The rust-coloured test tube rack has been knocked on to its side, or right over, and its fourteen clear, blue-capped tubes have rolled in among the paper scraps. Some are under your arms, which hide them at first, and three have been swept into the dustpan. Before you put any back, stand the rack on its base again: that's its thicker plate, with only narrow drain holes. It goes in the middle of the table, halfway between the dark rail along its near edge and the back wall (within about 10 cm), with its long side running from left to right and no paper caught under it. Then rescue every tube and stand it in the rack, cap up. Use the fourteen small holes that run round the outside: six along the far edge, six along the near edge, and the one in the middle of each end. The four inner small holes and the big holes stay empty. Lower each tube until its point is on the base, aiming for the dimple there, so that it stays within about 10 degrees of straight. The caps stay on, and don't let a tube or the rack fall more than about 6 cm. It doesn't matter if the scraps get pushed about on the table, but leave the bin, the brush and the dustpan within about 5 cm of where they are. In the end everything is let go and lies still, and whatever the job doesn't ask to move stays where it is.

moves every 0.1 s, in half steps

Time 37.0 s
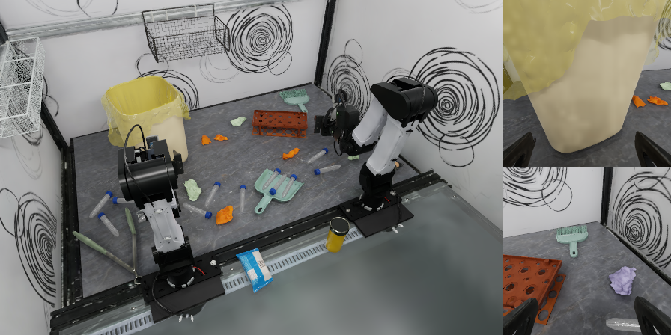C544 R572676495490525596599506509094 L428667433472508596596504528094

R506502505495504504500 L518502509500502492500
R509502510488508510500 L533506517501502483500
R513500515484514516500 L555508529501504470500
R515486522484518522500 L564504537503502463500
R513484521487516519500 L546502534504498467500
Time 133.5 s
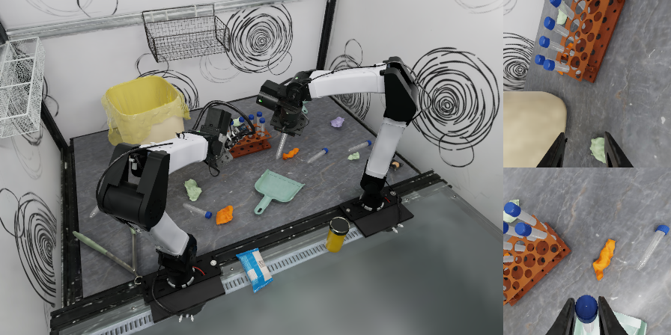C544 R528665460500585552593519468020 L473668434496571570557560443035

R474436556549494495490 L496520432467542527500
R473436555549494495490 L496514434467542527500
R471434555549494497490 L497510436468542527500
R471432555549496497490 L497506436468542525500
R471430555549496497490 L494506435470542524500
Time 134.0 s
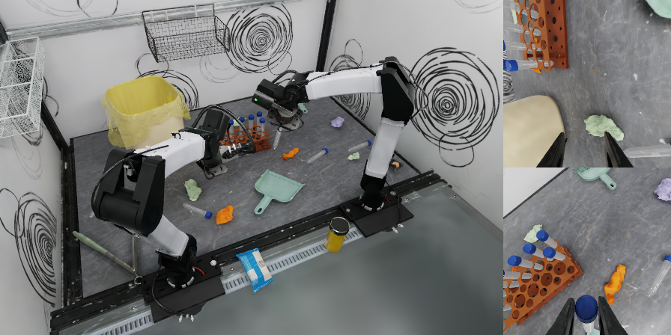C544 R525660468501572569595522476020 L472671424497583556529554421035

R472432553549498495490 L494506435468544525500
R474432550549498495490 L494506433468544525500
R473434546549498495490 L496506432468544525500
R474436544549498495490 L495508430468542525500
R477444541549500495490 L495510430466542525500
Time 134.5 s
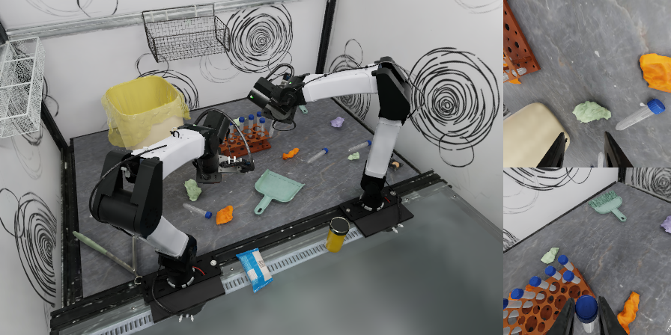C544 R521654475501556583596523484020 L470673414495591541499541409035

R480452538548502493490 L493510431466542525500
R481458533548502491490 L491510432466542525500
R480460531548504493490 L489514432464542526500
R482476524546504494490 L488518435463542528500
R483488520542506495490 L485520438463542528500
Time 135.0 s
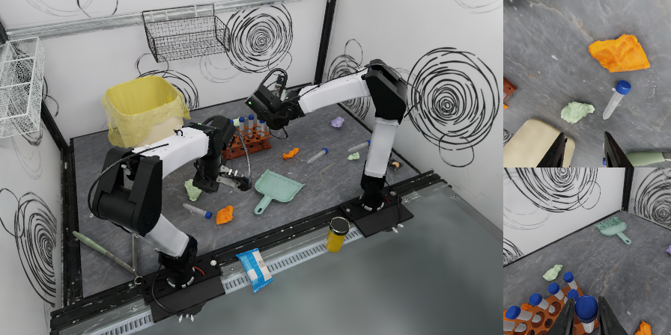C544 R519656480503537593598519490020 L470676406490596527470523407035

R483502514531506492490 L484524442465540528500
R483508512520506492490 L481524447465538528500
R488494508516506497490 L484518457473528521500
R495482504513504500490 L482526464476520518500
R499472503513504502490 L484530469481514512500
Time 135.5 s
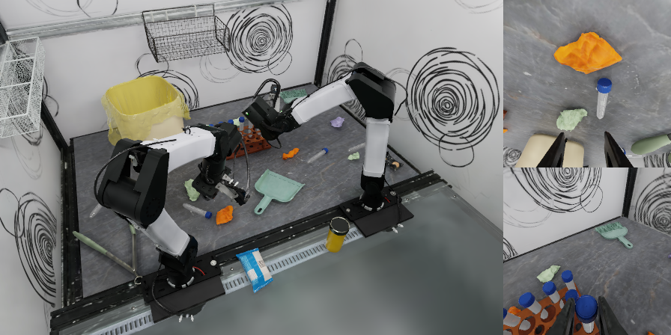C544 R516661481504531595599513491020 L469679402483597519451508413035

R501470502511504503490 L484536469483510512500
R501472502511506503490 L486538469484506509500
R503472501511506503490 L487532473487504506500
R500476500509504503490 L488530474489502505500
R500480500507502502490 L488528474489500505500
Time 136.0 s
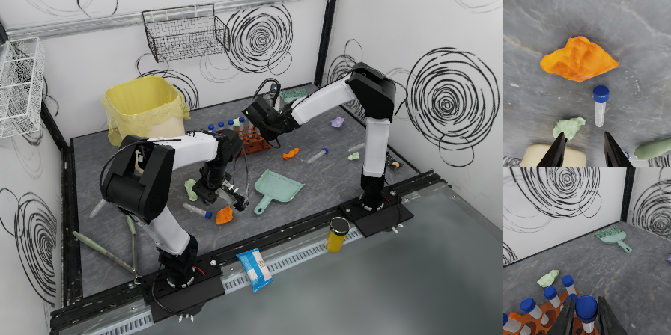C544 R516659482506528596599514490020 L469685402481597517448505415035

R500486500 L488528474489500505500
R500490500 L488528474489500504500
R500494500 L488524474489500504500
R500496500 L489518472489500504500
R499496498 L489512472489500504500
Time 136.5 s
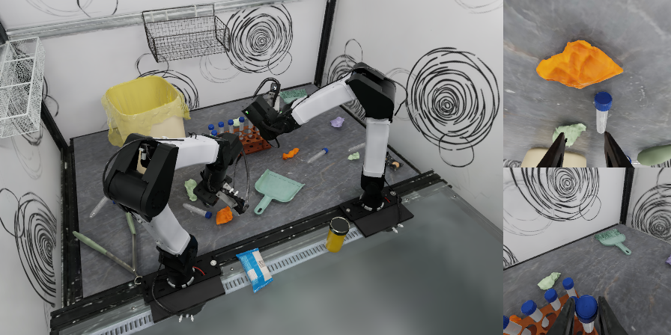C544 R516659482506526596599514490020 L469687402481597517447505415035

R499496498 L489512470489500504500
L487510471489498504500
L486510469487498504500
L489508472489500504500
L493504477490500503500
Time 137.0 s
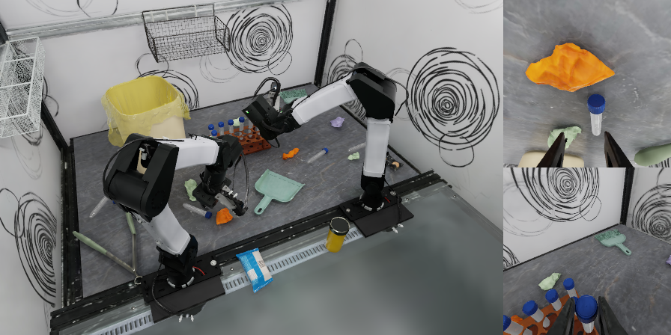C544 R516658482506526596598514490020 L468688400480597514447502415035

L495502485494500502500
L498500492
hold
hold
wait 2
R498516501498502501490 L497506499500494500500
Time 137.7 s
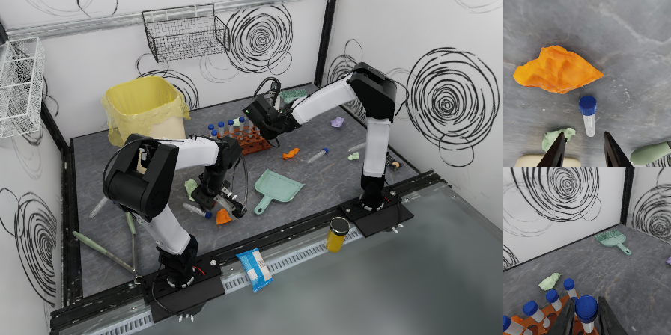C544 R516658482506526596598514490020 L467689399479597512447499415035

R496532501496502501490 L497514497500488500500
R496530501 L497530497500486500500
R496530501 L497542499502486499500
R494538502496502493490 L501546504502490499500
R494546502495500489490 L505542509504492499500
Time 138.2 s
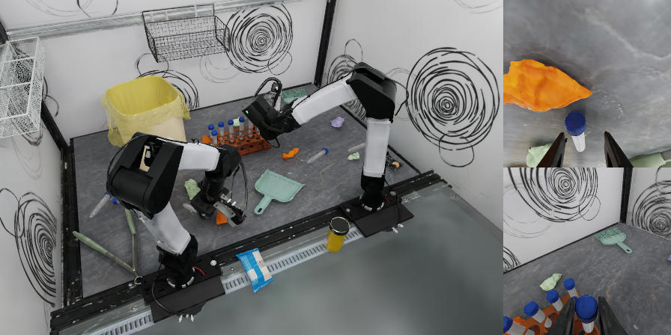C544 R516659482507526596598516489020 L466695396477597509452496413035

R492554502494500487490 L507532517507494496500
R490554503495500489490 L507526515507496496500
R489564504495500489490 L506518513506496498500
R487570504495500489490 L506512513
R487570504495500489490 L505508511504498499495
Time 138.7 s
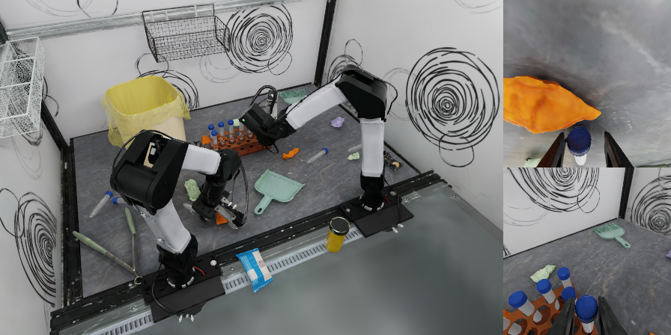C544 R516667482509528595599509488020 L466698397478597510453498412034

R487566504495500491490 L503504510502498499495
R489558504496500493490 L502504508502498499494
R490552503 L502504508
R490540503 L502504508502498499479
R492530502 L502502506502498499480
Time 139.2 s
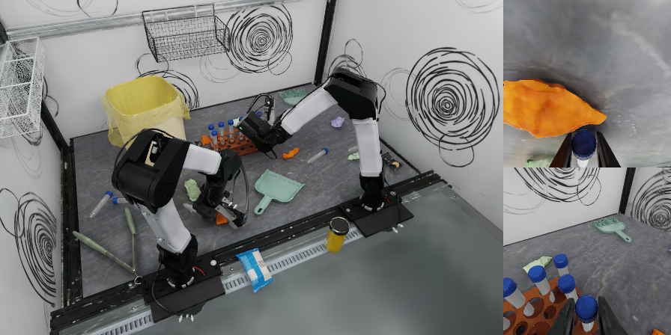C544 R515673482510530595599505488020 L467699397478597510453499412020

R492524502500500500514 L501496504502498499488
R494524502500500500510 L501490504502500499488
R494524502499500498508 L503470503502500499488
R496526501 L503450503
R498500494 L507418508501496491490
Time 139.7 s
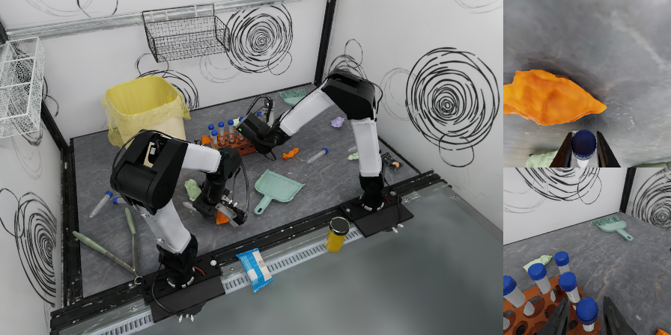C544 R514675482510530595599505488031 L467696398479597511454500411020

R498464488 L507396510503494482490
R499428477495502504500 L517396522501490470490
R502398472492502509500 L522408529498486461490
R521402473480506517500 L533428538495488456490
R544432474468510518500 L541442546496490453490
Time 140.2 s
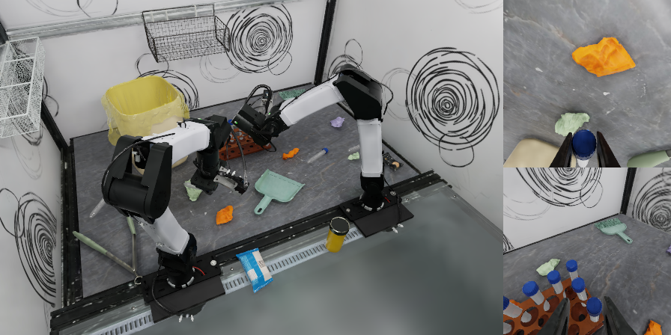C544 R513663478508534594599510488031 L470678407497599515465513407020

R548472481468508512500 L540462534496496461490
R558500484463510509500 L544462541498496461490
R565508488459512511500 L547458550501494458490
R558500492464512513500 L541458552503494463490
R557492495464514518500 L545456557505492461490
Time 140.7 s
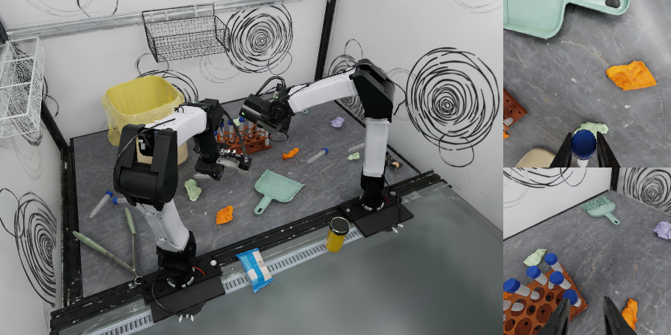C544 R521664476511553584597513479031 L477673415517598514474518405020

R556492493462514520500 L549452562505490456490
R550492493466512519500 L544456560506490460490
R554494492464512520500 L546452565508488458490
R555498489462512520500 L549450571509488453490
R549500489466510517500 L546450567508488458490
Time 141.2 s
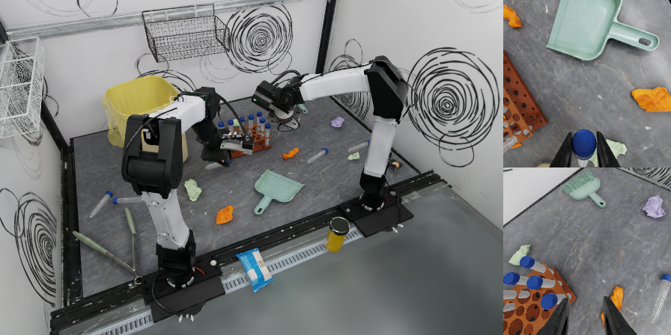C544 R531664477512569571593518467031 L483668426536592516486523404020

R553502490463512516500 L546448574509488455490
R556508485459512517500 L549444577510488453490
R550506485463510516500 L544446572510490457490
R553502483464510518506 L545442576511488455490
R553502481462510520506 L548436579510488453490
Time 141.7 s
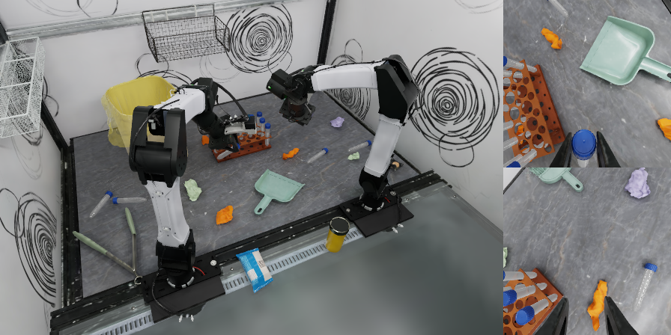C544 R540666478511583555587519454034 L490663438554582521500525403020

R548504481466508517500 L544440572512490457490
R552506480462508518500 L543436579511490455490
R553510475459506517500 L542434581512490452490
R544508474463504516500 L538436576512490457490
R548508472462504518500 L538432580512490452490
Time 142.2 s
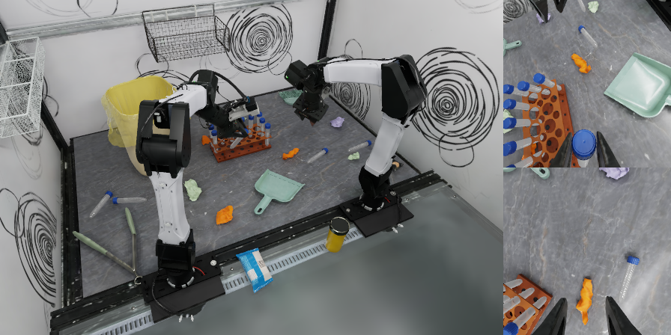C544 R550668479507593536579517441036 L496658450568568528515524404020

R548508472460504521500 L541428584514490450490
R540504473466502517500 L535430577515492455490
R544506472462504520500 L534430582515492453490
R543508470458506521500 L536426587516492449490
R531506472464502520500 L530430575515494455490
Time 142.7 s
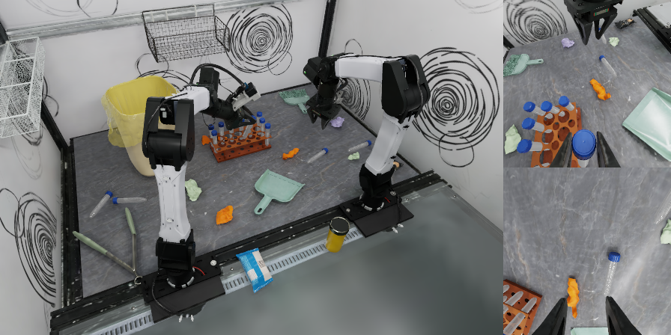C544 R561671478499599516571512431036 L503654463579550534529519406020

R536512474462504520500 L528438575517494453490
R533520473457504524500 L526440578517492448490
R534530475452508528500 L521468569516494451490
R532536475452510528500 L514498550512496457490
R511522474463502524500 L507498529511498469490
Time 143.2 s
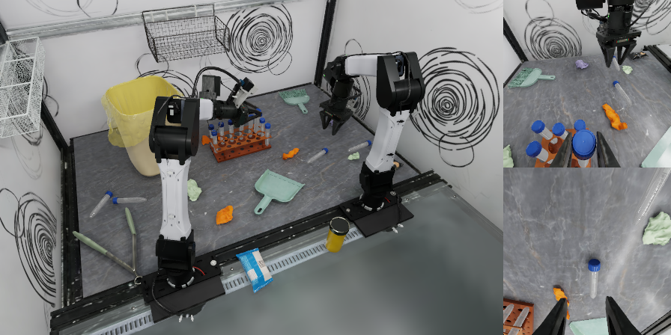C544 R570678478489599494562503422036 L507657474586531540540509409020

R496518474475500520500 L502492520512500479490
R488516476482498516500 L501482516515502487490
R491522478483498514500 L500488515512504492490
R493522479485498511500 L499496511511504495490
R497524478487498510500 L498492507510504497490
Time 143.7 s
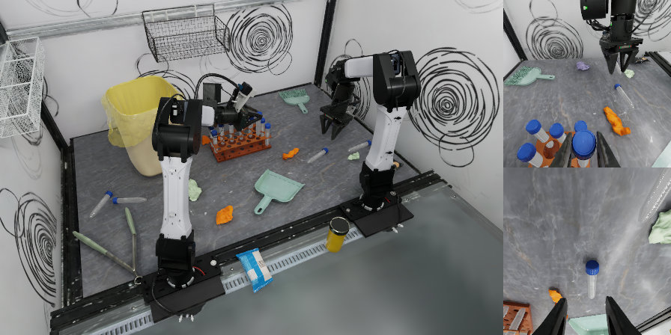C544 R569682477484598488562501422036 L508660476587527541541505409020

R498520480488498508500 L495482506511504496490
R496522480490498507500 L497474505513504496490
R496522480490498507500 L497474505513504496490
R495522478490500507500 L497476505514504498490
R496520480492500507500 L497478505512502498490
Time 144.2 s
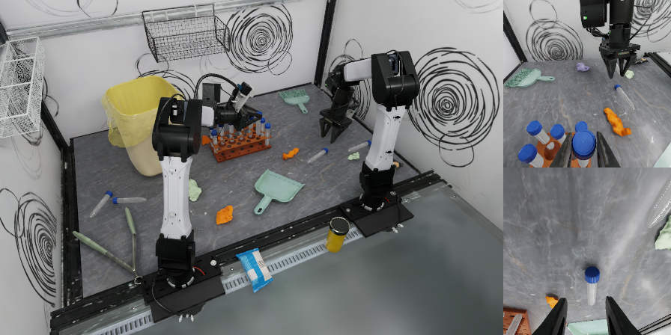C544 R569686477483598487562501422036 L507659476588525541541506409020

R496516480492500507500 L499482504510502499490
R496510480490500507500 L501486502508502500490
R496506480489500505500 L501490502
R498504480489500505500 L499494503
R498502480489500505500 L499494503
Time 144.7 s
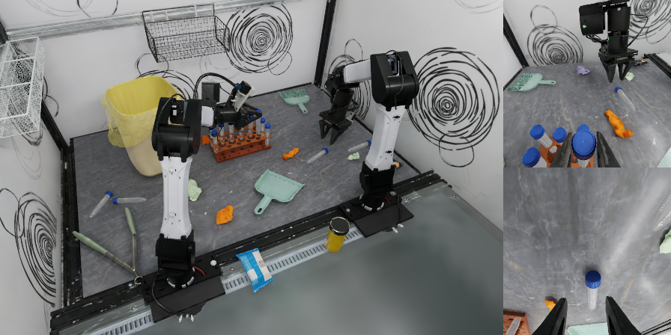C544 R569687477483598488562501422036 L507658476588523541540509409020

R498502480489500505500 L499496503
R498502480491498505500 L501496502
R500502481490498503500 L501496502
R501500483492498502500 L501496502
R501500489
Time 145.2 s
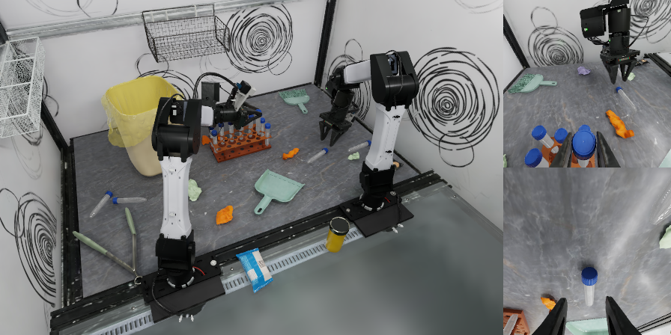C544 R569688475480597484563500422036 L507657477588523541540510409020

R501500496
hold
hold
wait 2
R496512495502498499500 L500516500494498500490
R491524490502494499500 L501532502489498499490
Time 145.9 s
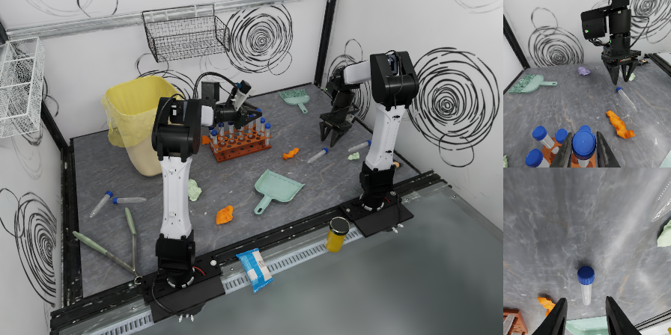C544 R569689473480596482563498422036 L507657477588523541540510409020

R492536494502494499500 L501540504487498500490
R491540505506494500500 L501548504485498500490
R490538514506496500500 L501550504487498500490
R490536516509496501500 L501548504487498500490
R491526519509496501500 L500552506489498499490
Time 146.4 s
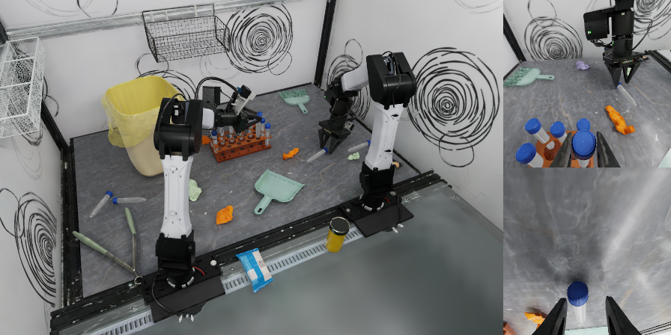C544 R568695472479596481564499423036 L507663477588525540540506408020

R495526512506498498500 L500560508489498499490
R499520504 L500562508489498499490
R498512507505498496500 L500560506489498499490
R497504511508498498495 L502550506491498499490
R497502511508498498495 L502542506494498500490
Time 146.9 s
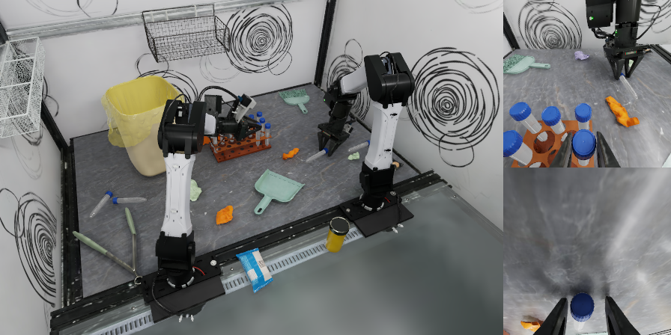C544 R568698472479596480564498423033 L507673478588527538540501408020

R497502511506498498493 L501530504
R499502509506498498495 L501520502
R499502509506498498478 L501512502497498499514
R500500506504498499480 L501512502497498499511
R501496504504500499488 L501512502497498499508
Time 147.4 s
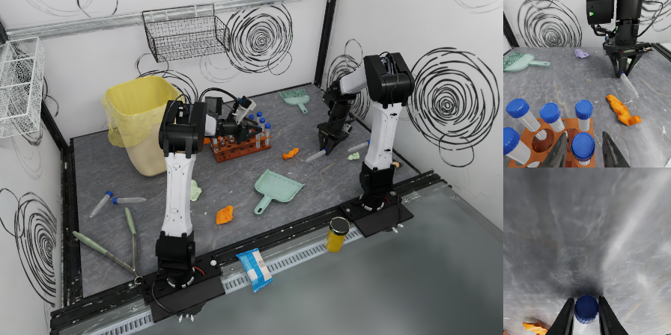C544 R568698473480596482565499424021 L507674478588527539540501408031

R501490502502500499488 L500514500
R501472502502500499488 L495492497
R503454503 L489466493
R501428504505500496490 L484436488492496502500
R498404507511498496490 L479406486490494503500
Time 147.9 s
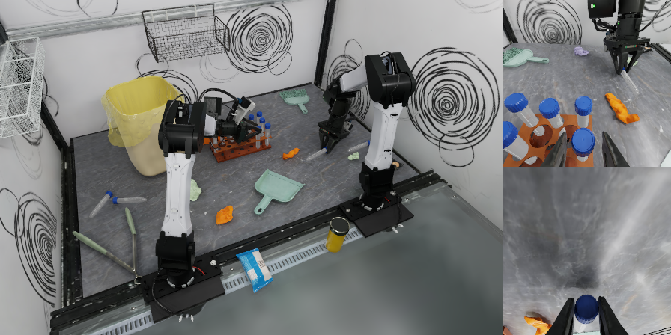C544 R568694473481597482565499424021 L507674478588529538541497409031

R487400506519496494490 L480388483485484505500
R481406500522496491490 L483390480478474509500
R472422496523496487490 L482418468468466510500
R468430499525498486490 L479444460457462509500
R464434507529500487490 L472460450454462508500
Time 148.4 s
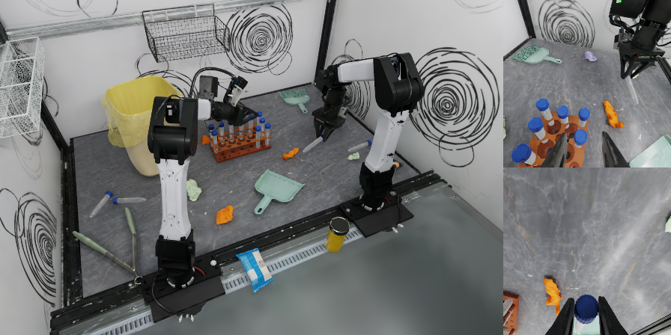C544 R562681472488599494572505430021 L502657475579538548555488418031

R464436511532502488490 L465470442451460505500
R460436514534502487490 L454476433451460505500
R459436517536504487490 L448480426451458503500
R458436519536504489490 L442484422451458503500
R458436519539504490490 L435486418450456501500
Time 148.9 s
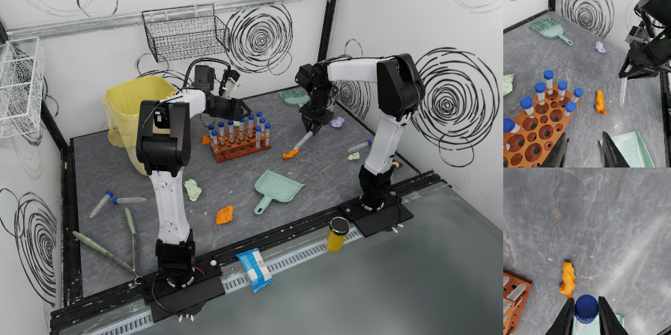C544 R552674472497599510577509436021 L495649465567552553572470438031

R458434519539504490490 L428488416450456501500
R456434520541504491490 L426492412452454500500
R474444523532506496490 L449502430463468501500
R476448522532508494490 L450504428463468501500
R469446522532506494490 L447504424462466499500
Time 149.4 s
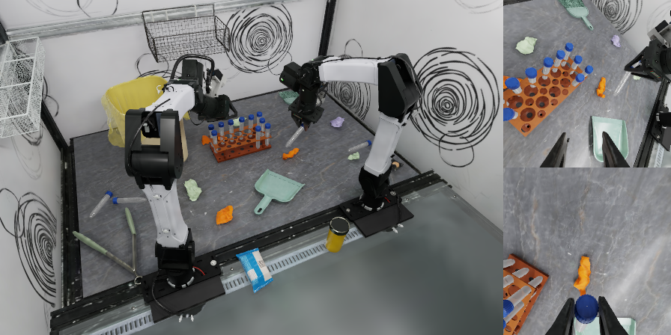C544 R544668472503596526580514441021 L485646455555563555583459463031

R471450522529504497490 L454504435468472499500
R466454519528504495490 L450496426468470499500
R469460520529504493490 L446496421466468500500
R472462519527504494490 L453502429469472501500
R468460518529504493490 L449498424468470499500
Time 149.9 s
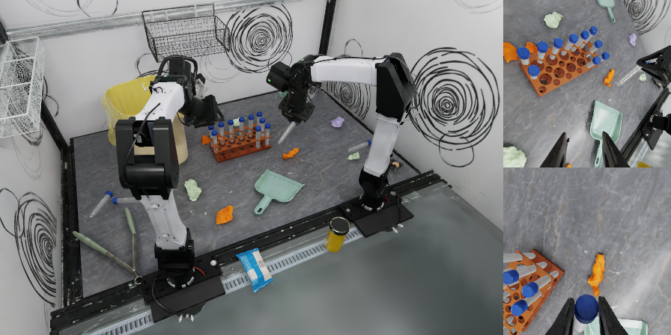C544 R536664471506592539583517447021 L475644446546571553588454487031

R467456521531504492490 L447498418468468499500
R471458522528504495490 L455498428472472498500
R468458518530504495490 L449494424470470499500
R471456520532504494490 L447496418468468497500
R471458520528504495490 L452496427470472499500
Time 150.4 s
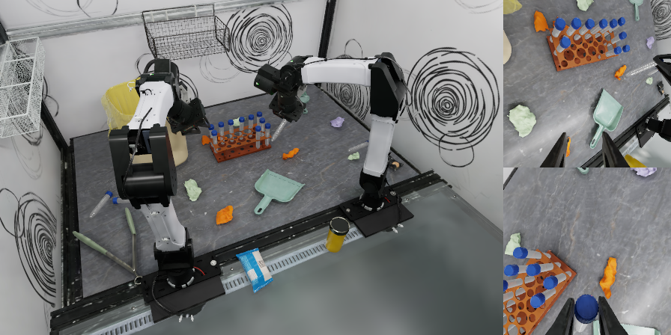C544 R529660472509586551586520452021 L465644436538579549587452511031

R468458518530504495490 L451490423473472500505
R468454518532504494490 L449488417472470498505
R472456517530504495490 L453492424475474500500
R471456515530502495490 L450492419472472498500
R471454520532504494490 L449494417470470499500
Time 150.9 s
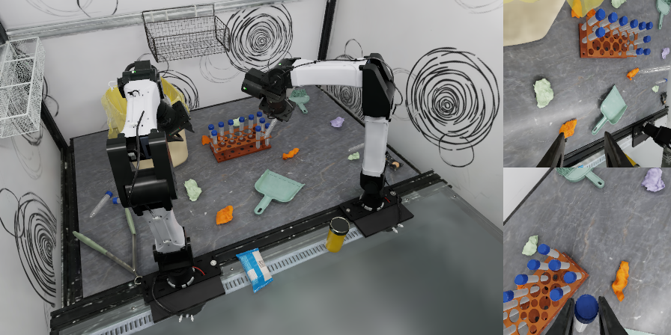C544 R522657472511578562588521458021 L454642426530584544582453533035

R474456518530504495490 L455496424472474498500
R469456516532502494490 L452498421472472498500
R471456515532502494490 L449498417470472497500
R474456517530502495490 L455498424472474496500
R471456515532502494490 L453502424472472496500
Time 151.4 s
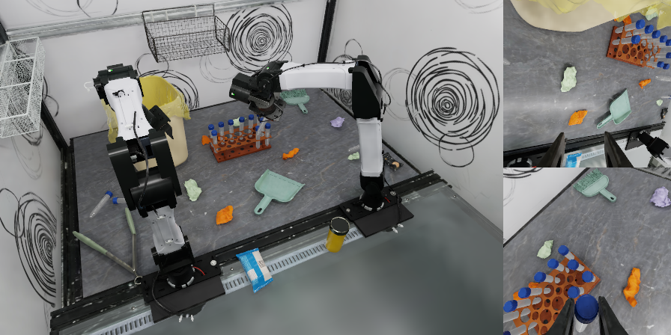C544 R514653472512569571590522463021 L442641417523589539572458555035

R471456515534502494490 L451510425469472495500
R475458514530502495490 L456512432471474494500
R473460515532502496490 L449518438469474495500
R474458517534502496490 L447524443469472493500
R476460516532502496490 L451524450471476494500
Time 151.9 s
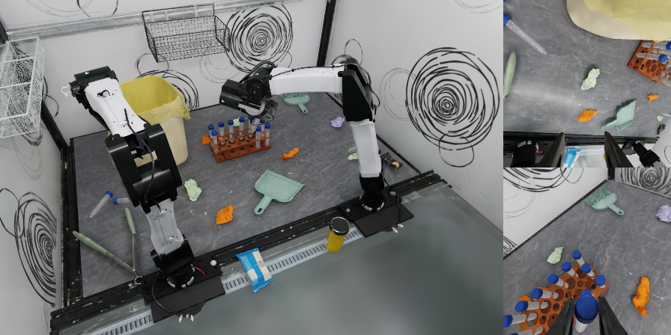C544 R508651472514558580593521469021 L429644409517593532558464573035

R473462515532502496490 L450530459471474494500
R473464515532502496490 L448534468474472496500
R473464515532502496490 L447536472474472498500
R474470512532502496490 L445542477474468498500
R475474514532502496490 L441544485477468501500
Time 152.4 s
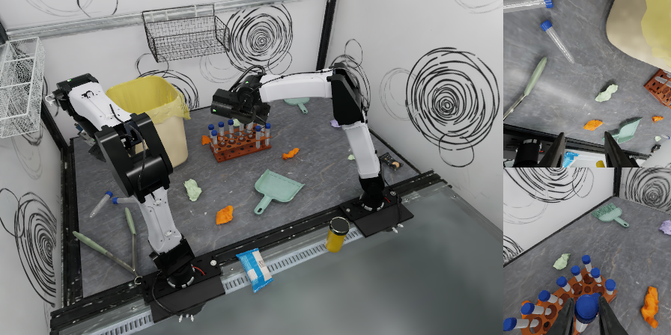C544 R503651472515548587595518473021 L416652407514596523543473586035

R477476513533502498490 L442544489479468500500
R479486513532502496490 L439548494478466503500
R481496512532502496490 L441552498478464505500
R485502511528502495490 L447548498480466504500
R489516512523502493490 L449554497479462507500
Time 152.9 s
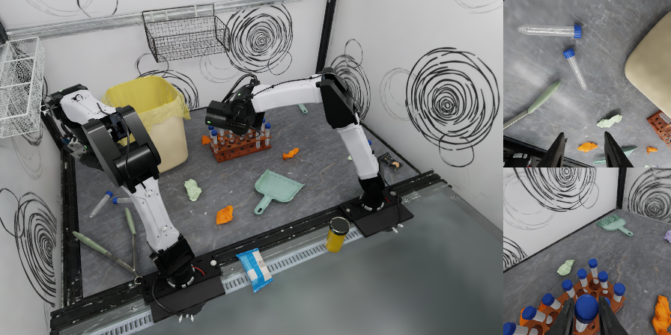C544 R500655473516537592596517476021 L403662410508598517525482595035

R491522511516502491490 L449560499477460507500
R494520508512502490490 L460554498479464507500
R496506508510502493490 L465562496479462507500
R498492507511502496490 L472564496479464507500
R500482506512502498490 L481560491478468505500
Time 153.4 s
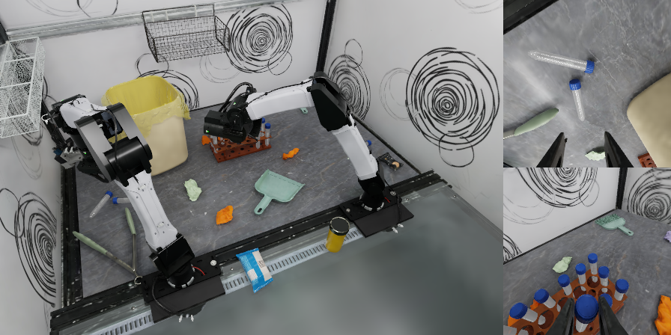C544 R499660474518535592596513476021 L393673414499599511504489599035

R500480506513502500490 L495566483479474500500
R500480506513502500490 L506560479481482500500
R500480506511502501490 L512554477483486499500
R499484504509502501490 L512542479483490499500
R499488504506502500490 L514538479484494497500
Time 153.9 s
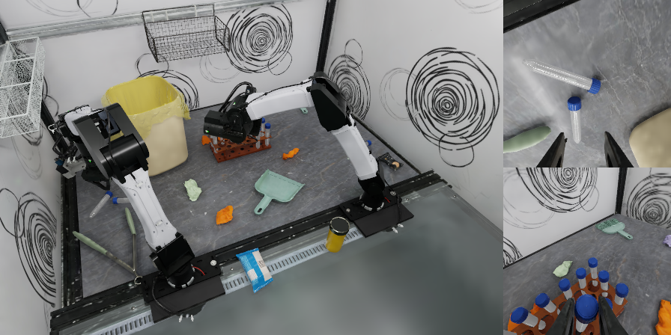C544 R499659474519531593596513476021 L390682415495600507494493600035

R499490503 L518534476486496496500
R500494500 L521534473486498494500
L521534473486500494500
L519532473486500494500
L521534473486500494500
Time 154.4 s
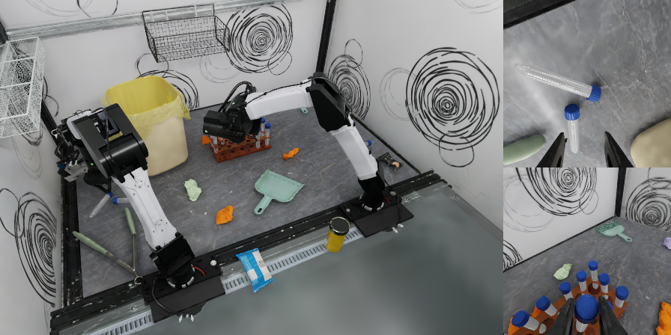C544 R499658474519530594596513476021 L390686415495600507492492599035

L520530471486500494500
L522524470485500492500
L521518473485500492500
L522516470485500492500
L522514470485500492500
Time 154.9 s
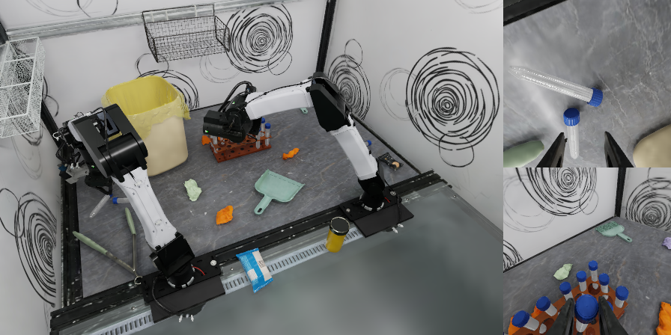C544 R499658474519530594596513476021 L390688415495600507492492599035

L522512470486500494500
L521510473486500494500
L518508478488500495500
L513502488492500496500
L508502493
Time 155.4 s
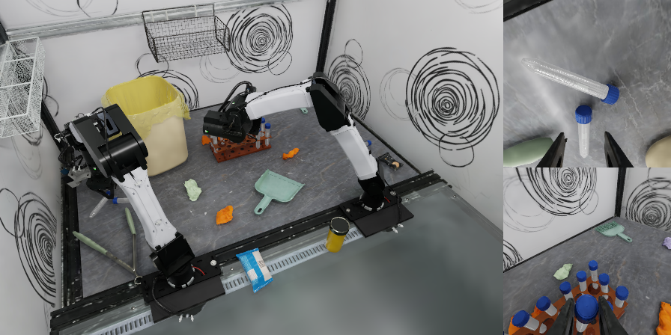C544 R499658474519530594596513476021 L392689412497600501492499600035

L505500496
hold
hold
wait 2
R498508501497498497490 L499518504
R498514501496496493490 L499538504
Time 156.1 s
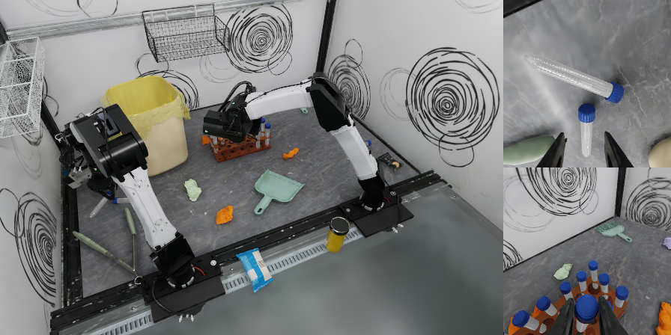C544 R499658474519530594596513476021 L393690411498600500492500600035

R496520501494496487490 L497550505
R499526503493496483490 L492552509
R499532503492496482490 L487538512506498505500
R499534503492496482490 L486526515506498506500
R500526500494496487490 L488518510506498505500
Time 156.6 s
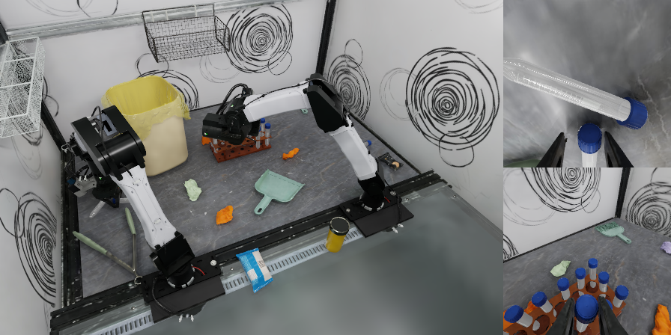C544 R498660475520530593597505478021 L394699411499600499492501600035

R501520502493498492490 L488510510
R503516501494498495490 L490504509
R503516501494500495490 L490502509
R503516501494500495490 L492502507
R504516501494500495490 L494502506503500501495
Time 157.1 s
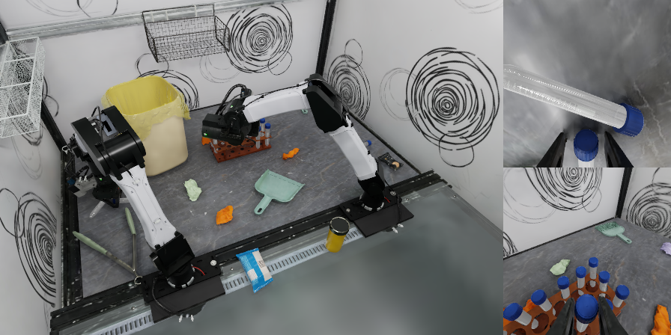C544 R498661475519530593598503479021 L393699412498600500492499600034

R504514501 L495500504500500500495
R504510501
R504508501 L497498503
R504508501 L497496503
R503506501 L497496503
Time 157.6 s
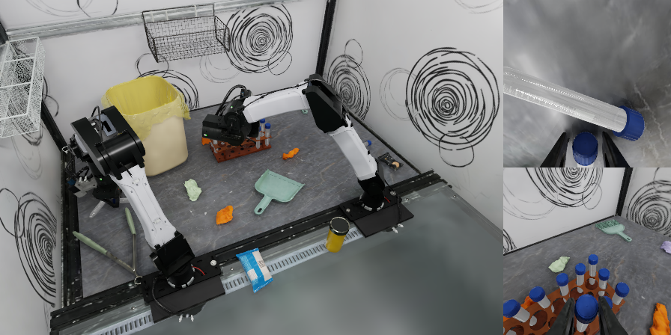C544 R498662474519532593598502479021 L393700412498600500492500600031

R502504499 L497496503
hold
hold
hold
hold
